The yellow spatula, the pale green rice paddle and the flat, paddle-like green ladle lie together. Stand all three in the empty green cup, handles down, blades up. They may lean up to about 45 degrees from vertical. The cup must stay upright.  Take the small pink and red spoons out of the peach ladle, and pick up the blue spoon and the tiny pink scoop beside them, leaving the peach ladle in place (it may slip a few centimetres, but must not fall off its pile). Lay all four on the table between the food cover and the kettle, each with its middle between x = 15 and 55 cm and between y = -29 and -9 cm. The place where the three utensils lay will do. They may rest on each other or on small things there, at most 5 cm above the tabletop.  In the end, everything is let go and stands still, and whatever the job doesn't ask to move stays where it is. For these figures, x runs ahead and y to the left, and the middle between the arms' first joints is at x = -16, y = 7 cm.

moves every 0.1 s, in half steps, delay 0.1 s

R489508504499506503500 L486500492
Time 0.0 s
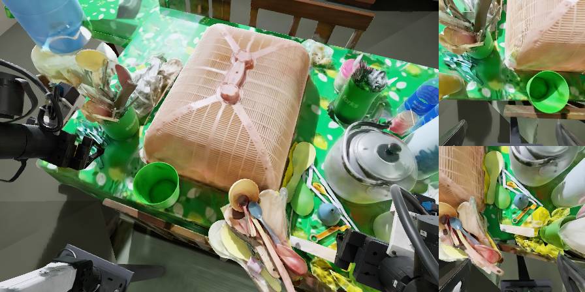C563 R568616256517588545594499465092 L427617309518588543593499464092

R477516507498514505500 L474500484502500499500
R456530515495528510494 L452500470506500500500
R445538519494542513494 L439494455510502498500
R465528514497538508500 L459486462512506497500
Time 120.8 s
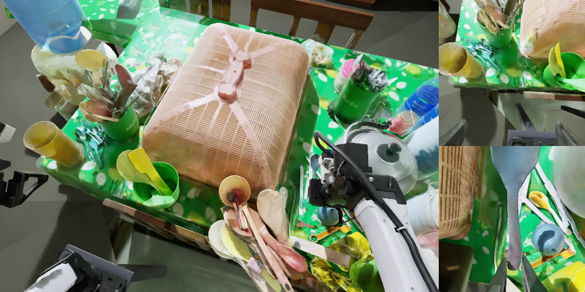C563 R571668294503597523599500488014 L401617293520583552594500465092

R499560535500518500500
R494556528500516500500
R491544527502512499500
R492526523504510499500
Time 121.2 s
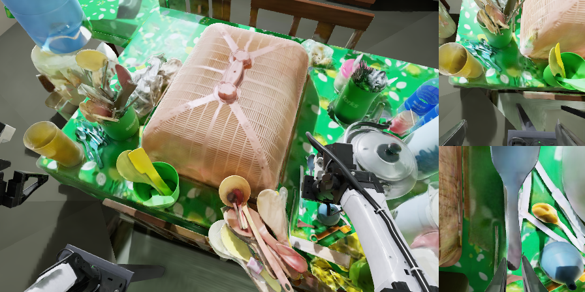C563 R571680299504598521598500480014 L401617293520583552594500465092

R495518519504508499500
R496512517506506498500
R498512516506506498500
R496508512506506498500
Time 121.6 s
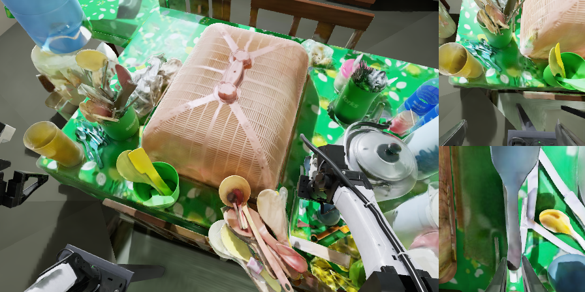C563 R571686300504598520598500478014 L401617293520583552594500465092

R496506512504504499500
R496502512506504498500
R497500514506504498500
R496500512506504498500
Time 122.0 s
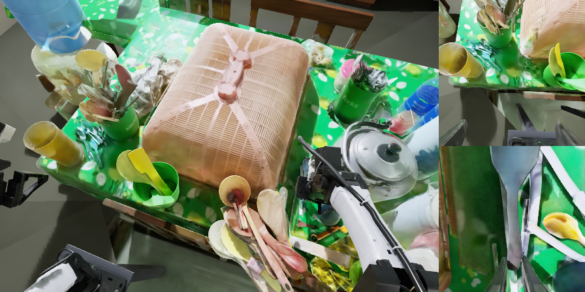C563 R571689301504598520597500477014 L401617293520583552594500465092

R496500512505502496500
R498496511505502496500
R498492511506502498500
R498488511506502498500
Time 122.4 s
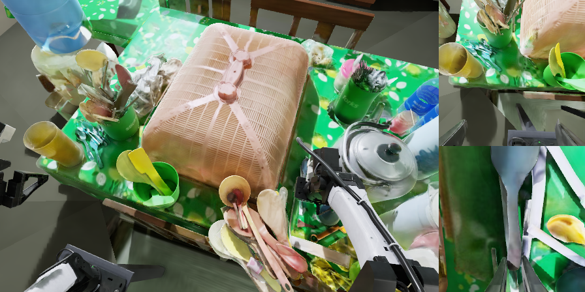C563 R570691301504598519597500477014 L401617293520583552594500465092

R498486511506502498500
R498486511506502498500
R498486511506502498500
R498486511506502498500
R498486511506502498500
R500488511506502498500
R501488508
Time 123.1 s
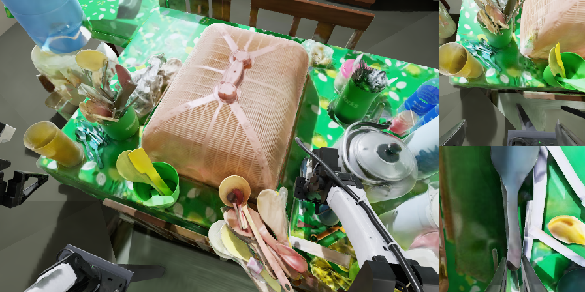C563 R570691301505598520597500477014 L401617293520583552594500465092

R500488506
R500488504
R500488504
R501488504
R501488504
R501490504
R501488504
R501488504
R501490504
R501490504
R501488504503500501514
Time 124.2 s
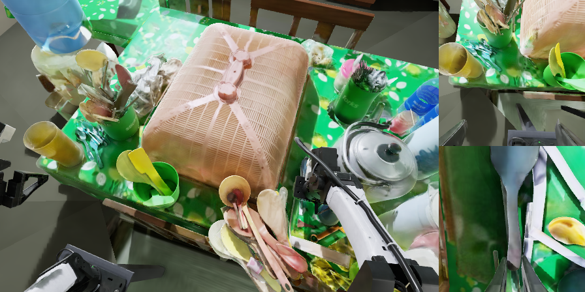C563 R570691302506598520597499476014 L401617293520583552594500465092

R501490504502500499509
R501488504
R501488504
R500488504
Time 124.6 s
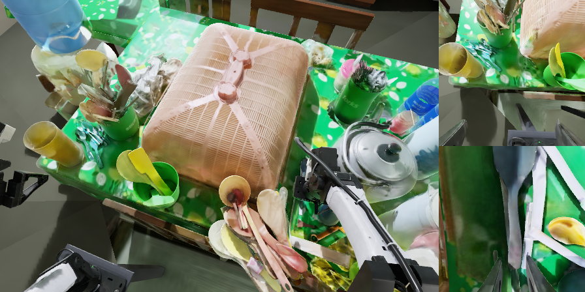C563 R570691302506598520597499476024 L401617293520583552594500465092

R500488504
R500488504
R501488504
R501488504
R501488504
R501488504
R501490504
R500490504
R501490504
R502490506
R501490504
R500490504
R500490504
R502490506
R501490504
R500478506506500500500
R502468510509500501500
R502438506513498499500
R504408505516496498500
R506370489518490497500
R509352475516484496500
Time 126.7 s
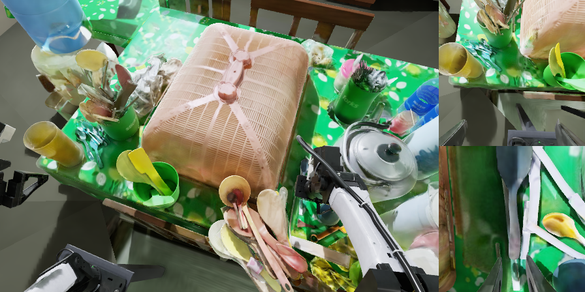C563 R570685301506597522597499476024 L401617293520583552594500465092

R505348464514478497506
R499350464513474495506
R482370466511472496505
R466386468509472496500
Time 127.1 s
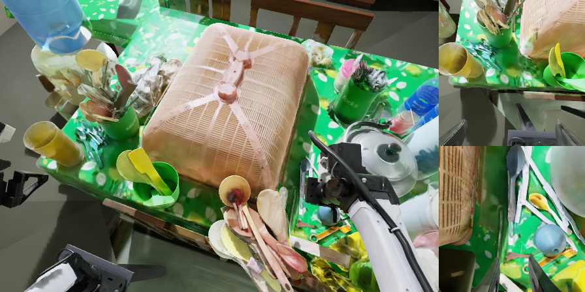C563 R569664293506597524599497485029 L401617293520583552594500465092

R446418472506474498500
R426438475504474499500
R435454482504478499500
R434464485503482501500
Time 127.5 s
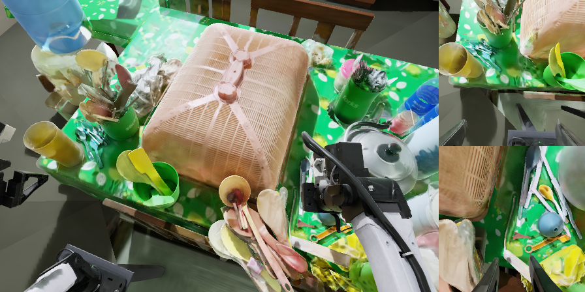C563 R560654287504597523600496498030 L401617293520583552594500465092

R430468486503484501500
R421472484502484499500
R418472483502486499500
R421474484502488499500
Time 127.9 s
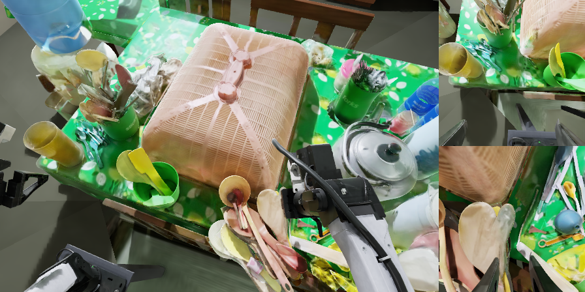C563 R548653283502598519599496509030 L401617293520583552594500465092

R423474485502490499500
R423480485500490500500
R421488484498490501500
R431496488497492499500
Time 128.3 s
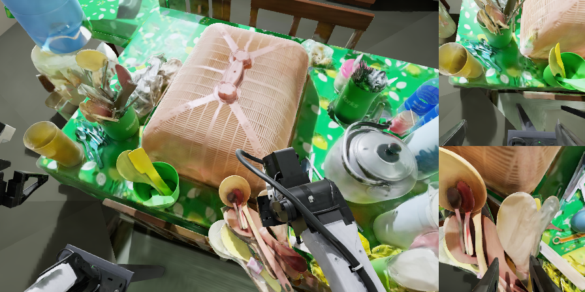C563 R534651279501598518598495519030 L401617293520583552594500465092

R439510492493492498500
R450520494492494497500
R457520495492494497500
R474512499495498498500
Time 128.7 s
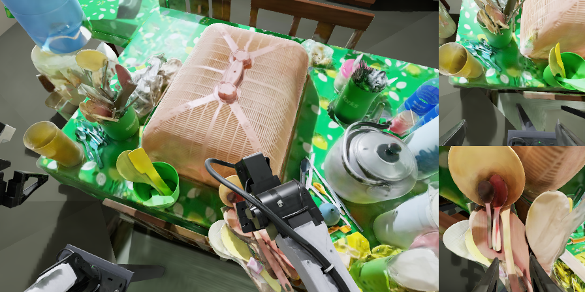C563 R524652277501599515597495524030 L401617293520583552594500465092

R482512503495498498500
R486516503
R484520502495498498500
R486522501492498497500
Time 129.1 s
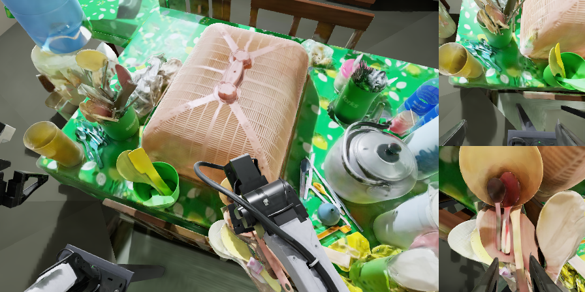C563 R520654276502599512596495527030 L401617293520583552594500465092

R488522503492498497500
R489520504495498498500
R489516504495498498500
R490516502
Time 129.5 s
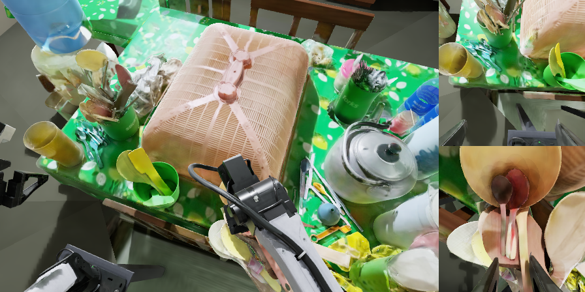C563 R518657275503600509596494528030 L401617293520583552594500465092

R493512503
R496508501
R499508503
R499508503
R499508503
R499506503
R499508503
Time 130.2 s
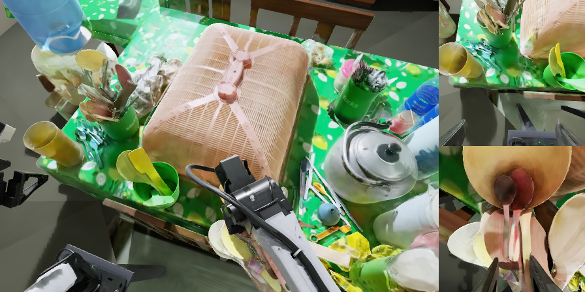C563 R517658275504600508596494529030 L401617293520583552594500465092

R499504503
hold
hold
R497502503
R497502503
R497502503
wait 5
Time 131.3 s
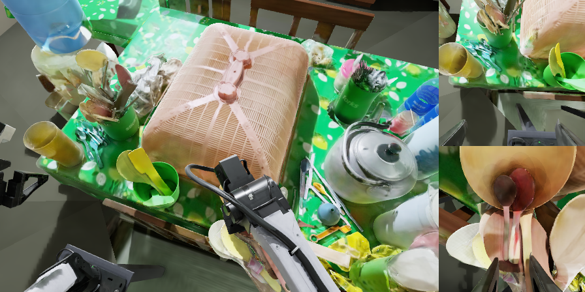C563 R517659275504600508596494529030 L401617293520583552594500465092

hold
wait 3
R499502503
R496504506497500499500
R492510512495502498500
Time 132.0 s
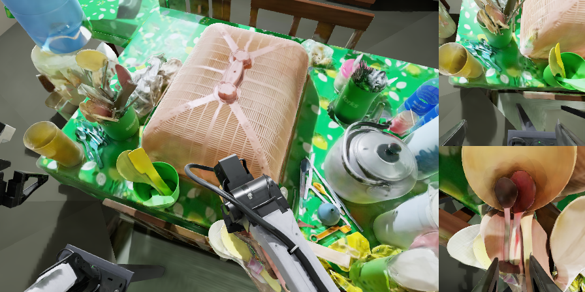C563 R517659276504600508596494529031 L401617293520583552594500465092

R489516517495504498500
R492512512
R495512509497504499500
R495510509497502499500
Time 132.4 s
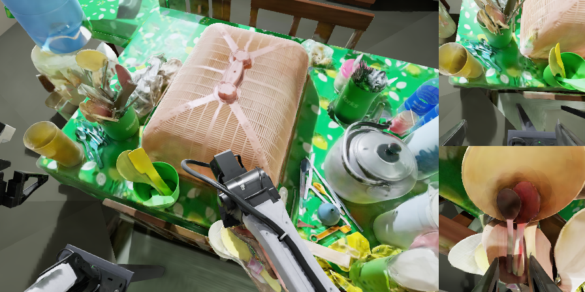C563 R515661278505600505596494527030 L401617293520583552594500465092

R494510507
R497514503495502498500
R498514501
R499514503495502498500
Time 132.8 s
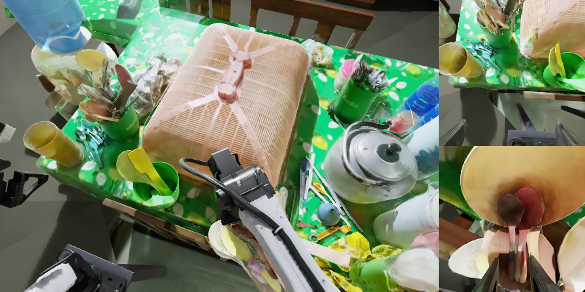C563 R514663279506600503596493527031 L401617293520583552594500465092

R500512500
R498512501
R500508500
R499506498
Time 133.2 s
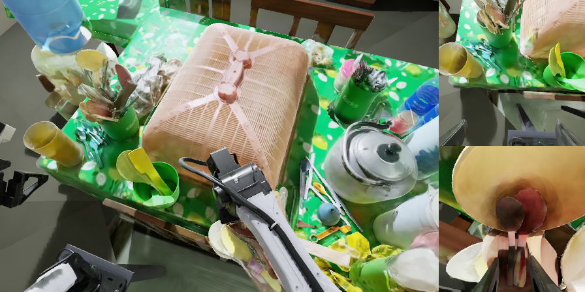C563 R514665280507600501596493526031 L401617293520583552594500465092

R501506497
R501506497
R501506497
R501506497
R501506497
R501506497
R501506497
R501506497
R501506497
R501504497
R501504497
R501504497
R501504497497498499495
R501504497497498499495
hold
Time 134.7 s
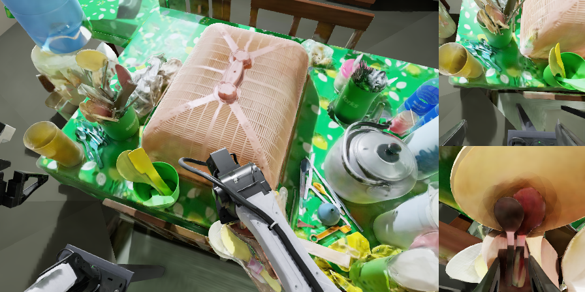C563 R514665280507600501596493526027 L401617293520583552594500465092

hold
hold
hold
R500498500500500500495
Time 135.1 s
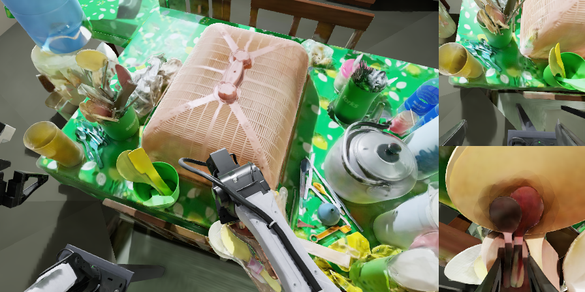C563 R514666280508600501596493526026 L401617293520583552594500465092

R500500500
hold
hold
hold
